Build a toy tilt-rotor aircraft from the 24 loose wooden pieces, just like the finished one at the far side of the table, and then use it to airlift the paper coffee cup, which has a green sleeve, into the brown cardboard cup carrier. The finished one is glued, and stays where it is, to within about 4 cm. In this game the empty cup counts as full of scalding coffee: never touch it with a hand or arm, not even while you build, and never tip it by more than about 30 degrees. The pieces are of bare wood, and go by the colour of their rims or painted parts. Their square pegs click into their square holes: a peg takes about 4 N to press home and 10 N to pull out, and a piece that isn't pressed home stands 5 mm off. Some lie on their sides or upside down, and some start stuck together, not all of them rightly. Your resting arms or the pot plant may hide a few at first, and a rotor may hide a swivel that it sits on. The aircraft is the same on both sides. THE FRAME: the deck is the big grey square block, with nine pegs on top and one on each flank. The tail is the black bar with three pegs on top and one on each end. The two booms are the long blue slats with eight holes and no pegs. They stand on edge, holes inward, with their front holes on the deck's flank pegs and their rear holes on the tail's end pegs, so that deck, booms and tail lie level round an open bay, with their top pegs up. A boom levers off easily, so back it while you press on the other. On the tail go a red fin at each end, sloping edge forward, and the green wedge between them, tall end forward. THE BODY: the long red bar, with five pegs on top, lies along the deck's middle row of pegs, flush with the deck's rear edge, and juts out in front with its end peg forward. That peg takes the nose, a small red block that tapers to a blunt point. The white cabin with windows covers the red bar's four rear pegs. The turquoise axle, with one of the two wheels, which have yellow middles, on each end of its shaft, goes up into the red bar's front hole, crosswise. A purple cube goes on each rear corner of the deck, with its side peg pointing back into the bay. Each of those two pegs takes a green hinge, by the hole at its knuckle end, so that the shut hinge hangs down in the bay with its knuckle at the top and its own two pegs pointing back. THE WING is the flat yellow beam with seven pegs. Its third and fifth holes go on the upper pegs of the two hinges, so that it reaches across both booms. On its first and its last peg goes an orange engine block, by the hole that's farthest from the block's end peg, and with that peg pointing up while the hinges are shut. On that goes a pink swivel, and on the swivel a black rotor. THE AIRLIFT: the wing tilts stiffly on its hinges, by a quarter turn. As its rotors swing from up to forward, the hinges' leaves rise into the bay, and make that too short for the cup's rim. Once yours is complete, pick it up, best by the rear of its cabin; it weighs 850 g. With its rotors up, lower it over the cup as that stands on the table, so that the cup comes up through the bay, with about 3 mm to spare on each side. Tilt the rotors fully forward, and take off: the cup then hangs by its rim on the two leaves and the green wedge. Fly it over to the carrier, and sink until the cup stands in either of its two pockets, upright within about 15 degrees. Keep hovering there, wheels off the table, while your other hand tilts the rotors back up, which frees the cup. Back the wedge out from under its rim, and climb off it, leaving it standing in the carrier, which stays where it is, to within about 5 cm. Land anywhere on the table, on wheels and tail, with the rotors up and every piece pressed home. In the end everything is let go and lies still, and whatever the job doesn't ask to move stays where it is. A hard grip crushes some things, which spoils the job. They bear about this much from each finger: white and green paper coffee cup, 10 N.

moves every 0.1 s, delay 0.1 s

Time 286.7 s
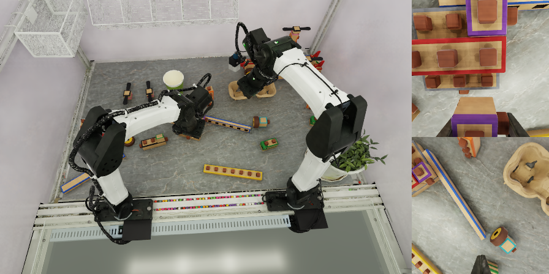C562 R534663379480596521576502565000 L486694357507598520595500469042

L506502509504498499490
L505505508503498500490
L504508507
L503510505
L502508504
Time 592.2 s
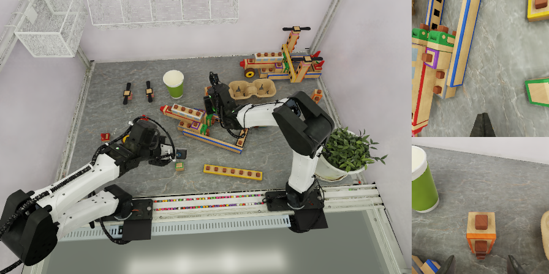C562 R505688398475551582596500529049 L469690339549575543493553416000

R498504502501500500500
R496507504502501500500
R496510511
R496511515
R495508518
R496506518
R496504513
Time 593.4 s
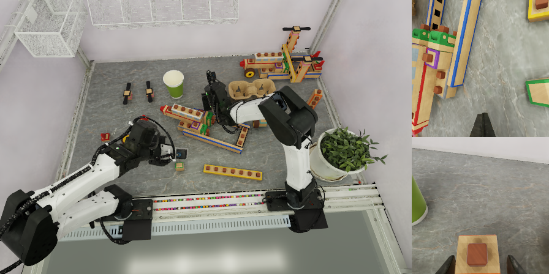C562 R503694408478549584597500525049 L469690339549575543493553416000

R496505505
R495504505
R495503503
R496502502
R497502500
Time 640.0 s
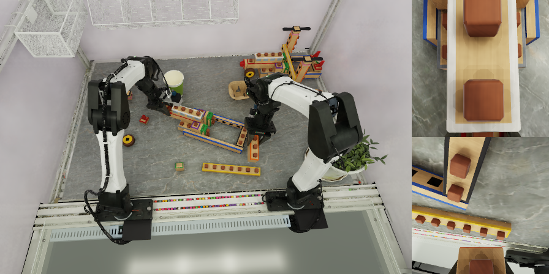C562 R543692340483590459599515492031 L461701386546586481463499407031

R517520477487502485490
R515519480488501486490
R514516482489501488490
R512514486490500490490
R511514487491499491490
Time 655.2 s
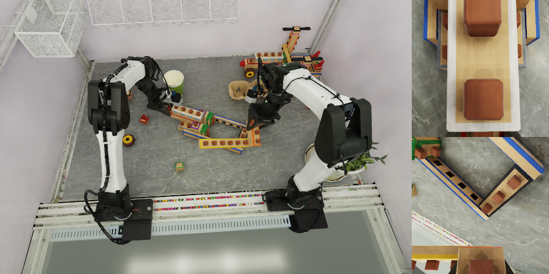C562 R539680355458589482585545526031 L461701386547586481463499407031

R483490538528487518490
R484491537528487517490
R485493535528487517490
R486494534527487516490
R486494534528487515490
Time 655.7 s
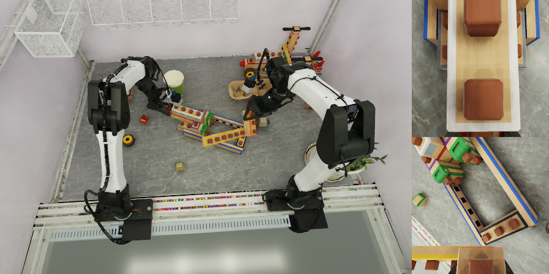C562 R536679365445584497572549549031 L461701386547586481463499407031

R486493534530487515490
R487493533530487514490
R489492532531487514490
R489490532532487513490
R490489531533487512490
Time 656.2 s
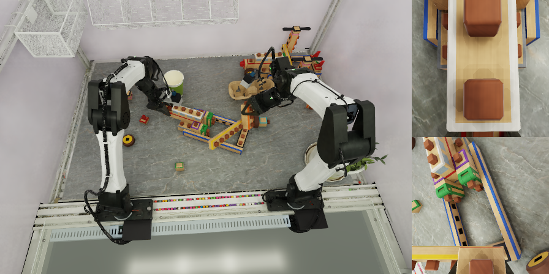C562 R535679373435575510558541570031 L461701386547586481463499407031

R490488530533487512490
R489488530534487511490
R489488530535487510490
R483491530535487509490
R479494531535487509490
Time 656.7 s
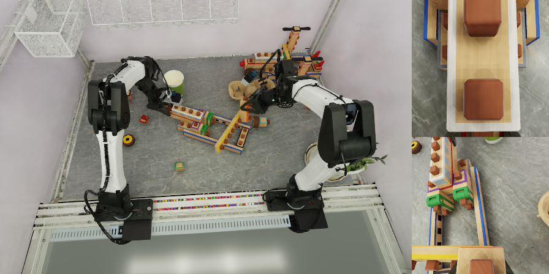C562 R533680380427565521545522587031 L461701386547586481463499407031

R474498529528490508490
R472502526521493506490
R471503520515495505490
R474502516511496505490
R479503515509498505490
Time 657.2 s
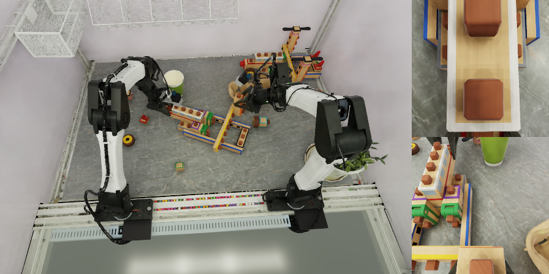C562 R527682386422557527536506593031 L461701386547586481463499407031

R486502514507500504490
R486502512506500504490
R486502510505500504490
R485504510505500503490
R485505510504500503490
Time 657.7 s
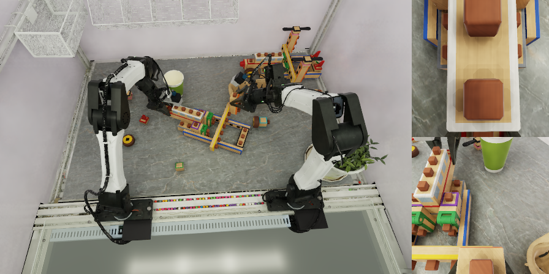C562 R523683387421555527535505593031 L461701386547586481463499407031

R485505510505501503490
R488503510505501503490
R490501509505501503490
R492500509505501503490
R493501508505501502490
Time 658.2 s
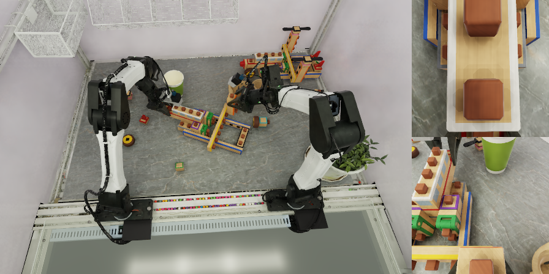C562 R522684388421555527535505593031 L461701386547586481463499407031

R493501508505501502490
R493501508504501502490
R493500507504501502490
R495497508505501502490
R497494508506500502490
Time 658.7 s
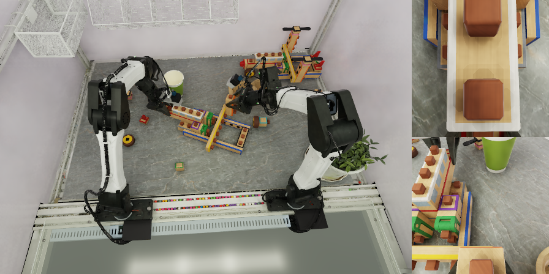C562 R520685388421554528536505593031 L461701386547586481463499407031

R499493507505500501490
R499495505504500501490
R500497503
R500498502
hold
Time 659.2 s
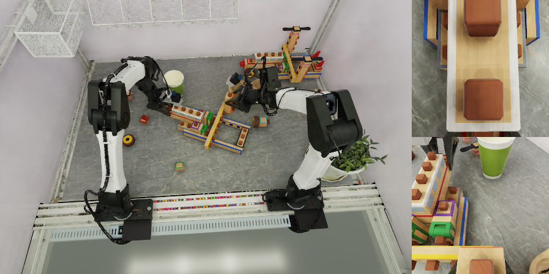C562 R520684390420552530536501593031 L461701386547586481463499407031

hold
hold
R502503498500500501490
R503505497502501503490
R502506497501501503490
R499505497
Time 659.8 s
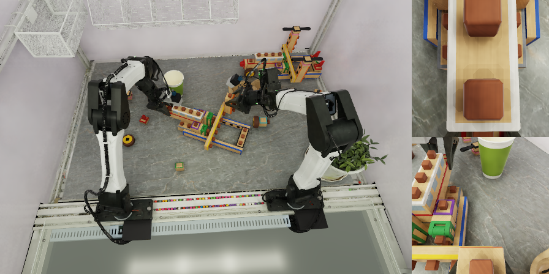C562 R520687388420551531537502593031 L461701386547586481463499407031

R497499501502499502490
R497500502
R498501502
R497501501
R497500500
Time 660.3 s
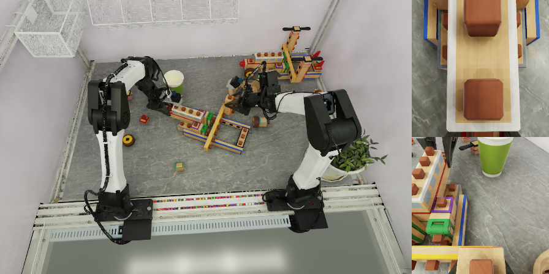C562 R520687389420550532537501593031 L461701386547586481463499407031

R497499500
R497499500
R497499499
R497499499
R497499499
R498499499
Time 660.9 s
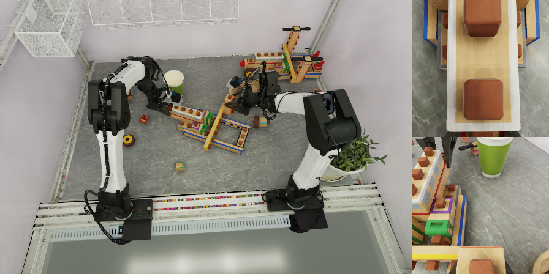C562 R519687390419550532537501593031 L461701386547586481463499407031

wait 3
R499500500
hold
R498500501
R498499501
R498499501
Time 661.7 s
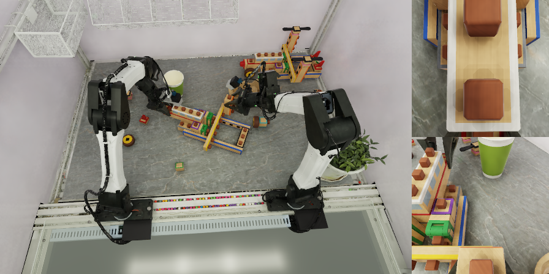C562 R519687389419549531537501593031 L461701386547586481463499407031

R498499501
R498499502500501500490
R498499502
R499499503
R499499503
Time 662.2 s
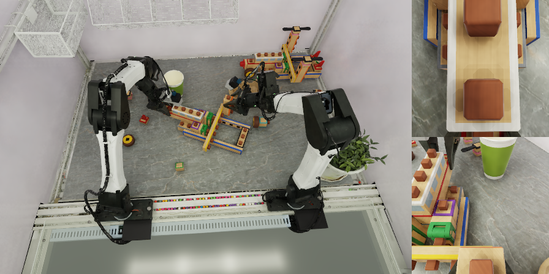C562 R518687389418549531536502593031 L461701386547586481463499407031

R500499504
R500499504
R500499504
R500499504
R499499504
R499499504
R499499504
R500500500500500500490
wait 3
R501500501
R503500502
R503500502
R502500502501501500490
R503500502
R503500503
R503500503
R503500503
R503500504
R502500504
R501500503
R500500503
